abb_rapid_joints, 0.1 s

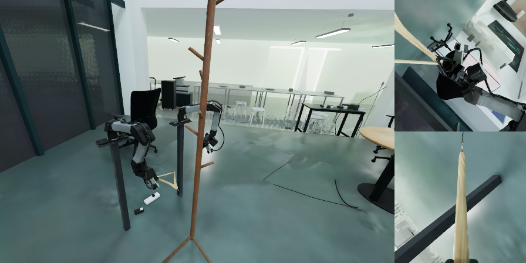R joints 14 173 58 40 -44 39, 243 -127 591, 0 72 -69, -33 -65 -68, 12. L joints 32 166 71 -37 65 1, 270 298 703, 24 -92 -32, 71 -6 70, 59. Camera 1148 -680 1417, -63 67 -38, 71 70 5
T_ROB_R: MoveAbsJ [14.1,173.5,58.3,39.6,-44.5,39.2], vmax, fine, tool0;
T_ROB_R: g_MoveTo 11.8;
T_ROB_L: MoveAbsJ [32.0,165.6,71.5,-36.7,64.7,1.2], vmax, fine, tool0;
T_ROB_L: g_MoveTo 59.4;

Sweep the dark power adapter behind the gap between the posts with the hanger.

T_ROB_R: MoveAbsJ [6.5,170.1,56.0,39.8,-54.3,45.3], vmax, fine, tool0;
T_ROB_R: g_MoveTo 0.0;
T_ROB_L: g_MoveTo 60.3;
